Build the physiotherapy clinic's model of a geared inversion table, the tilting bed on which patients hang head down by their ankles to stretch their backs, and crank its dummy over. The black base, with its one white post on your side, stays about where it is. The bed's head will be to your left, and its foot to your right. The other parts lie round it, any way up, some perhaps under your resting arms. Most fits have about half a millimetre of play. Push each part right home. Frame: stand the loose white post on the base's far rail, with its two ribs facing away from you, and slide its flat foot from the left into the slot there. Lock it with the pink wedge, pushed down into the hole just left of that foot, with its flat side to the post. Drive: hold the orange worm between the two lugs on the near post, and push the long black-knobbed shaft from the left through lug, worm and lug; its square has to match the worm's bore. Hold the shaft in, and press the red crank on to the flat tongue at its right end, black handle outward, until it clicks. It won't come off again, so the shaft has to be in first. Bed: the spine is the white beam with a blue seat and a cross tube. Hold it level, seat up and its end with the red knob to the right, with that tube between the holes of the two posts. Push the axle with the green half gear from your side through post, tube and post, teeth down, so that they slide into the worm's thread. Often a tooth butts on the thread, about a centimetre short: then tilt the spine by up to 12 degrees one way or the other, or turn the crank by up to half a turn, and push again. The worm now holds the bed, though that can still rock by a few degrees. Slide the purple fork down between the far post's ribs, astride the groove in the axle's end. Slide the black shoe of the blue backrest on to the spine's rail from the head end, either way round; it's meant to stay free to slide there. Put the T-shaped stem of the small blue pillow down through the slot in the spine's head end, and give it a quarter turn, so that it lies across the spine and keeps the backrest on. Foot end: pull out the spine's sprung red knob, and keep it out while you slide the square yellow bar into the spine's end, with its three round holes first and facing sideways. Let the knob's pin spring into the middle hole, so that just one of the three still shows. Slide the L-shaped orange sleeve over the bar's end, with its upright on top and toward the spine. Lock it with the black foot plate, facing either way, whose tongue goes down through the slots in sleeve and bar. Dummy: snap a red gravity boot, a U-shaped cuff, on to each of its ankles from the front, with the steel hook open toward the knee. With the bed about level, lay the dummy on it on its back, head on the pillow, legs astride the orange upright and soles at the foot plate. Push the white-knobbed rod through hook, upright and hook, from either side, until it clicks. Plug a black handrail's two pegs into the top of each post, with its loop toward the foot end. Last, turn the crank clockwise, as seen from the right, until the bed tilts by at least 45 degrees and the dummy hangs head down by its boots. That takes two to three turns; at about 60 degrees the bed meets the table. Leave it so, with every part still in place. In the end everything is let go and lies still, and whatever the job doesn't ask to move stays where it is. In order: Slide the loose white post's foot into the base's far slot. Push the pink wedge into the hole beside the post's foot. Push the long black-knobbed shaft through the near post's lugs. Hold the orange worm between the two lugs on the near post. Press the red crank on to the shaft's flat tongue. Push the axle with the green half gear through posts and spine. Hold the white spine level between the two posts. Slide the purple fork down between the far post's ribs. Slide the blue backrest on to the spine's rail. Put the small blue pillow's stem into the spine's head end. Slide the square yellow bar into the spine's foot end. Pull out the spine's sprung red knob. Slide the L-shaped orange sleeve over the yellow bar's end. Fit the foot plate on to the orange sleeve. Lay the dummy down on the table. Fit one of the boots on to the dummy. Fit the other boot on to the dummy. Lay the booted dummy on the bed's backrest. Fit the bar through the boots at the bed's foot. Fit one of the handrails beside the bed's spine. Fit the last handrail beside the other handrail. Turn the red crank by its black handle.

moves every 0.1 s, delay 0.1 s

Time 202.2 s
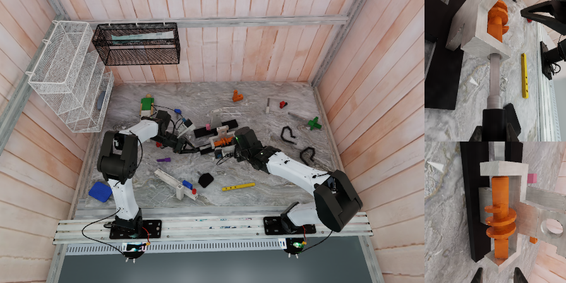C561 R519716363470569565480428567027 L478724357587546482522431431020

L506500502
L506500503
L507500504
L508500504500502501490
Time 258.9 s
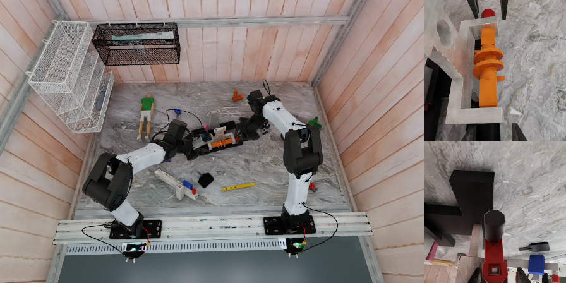C561 R523723370450585488531505405031 L490723361573562528524514404031

R514488508503500497500 L488487505500496503500
R518481508503500497500 L488478504500496503500
R522478509504501496500 L487471504500496503500
R524488510504501495500 L488479502497496502500
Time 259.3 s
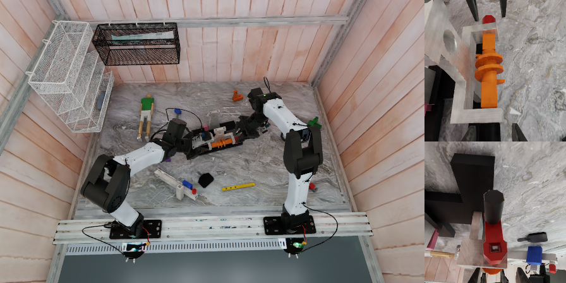C561 R521718369446583486533505406031 L490719361573562528524515404031

R526499510504502492500 L488492499493495501500
R526506512504503490500 L488504498492495502500
R527510514505503489500 L487506501493495503500
R528511516506504488500 L487505503495494503500
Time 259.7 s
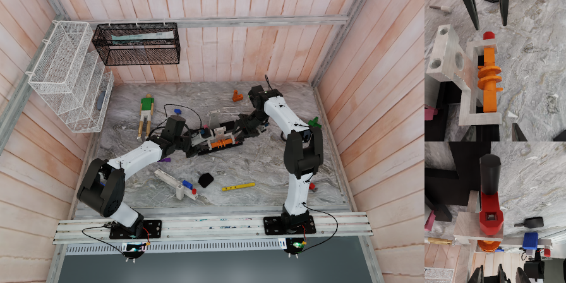C561 R520713367442579482535504406031 L491714360575561527523514404031

R528512518507504488500 L487504504496494503500
R529513518507504487500 L487504505497494503500
R529513518507504487500 L487504506497494503500
R529513518507504487500 L487503506497494503500
R529513518507504487500 L487504505497494503500
R529513518507504487500 L488503505497494503500
R529513518507504487500 L487504505497494503500
